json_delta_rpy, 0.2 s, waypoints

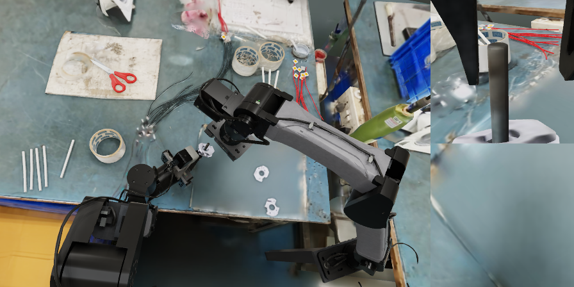R 363 -17 125, 21 0 -98, -84 -52 -18, 54. L 355 45 90, 39 -92 -6, -92 -38 -12, 7. Camera 128 152 744, 35 -22 -91, -26 -96 13

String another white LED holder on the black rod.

{"right": {"position": {"x": -7.6, "y": -34.7, "z": 16.7}, "rotation": {"roll": 3.3, "pitch": -3.1, "yaw": 2.4}}, "left": {"rotation": {"roll": 0.0, "pitch": 0.1, "yaw": 0.0}, "grip": 0.00}}
